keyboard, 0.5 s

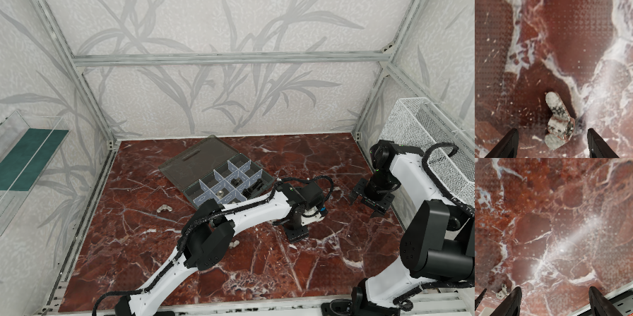R 391 693 405, -1 100 -1, 75 0 -66, 59. L 188 796 379, 23 97 8, 31 1 -95, 59. Camera 816, 0 74 67, 100 0 0

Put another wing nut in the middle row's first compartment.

L> f1 s1
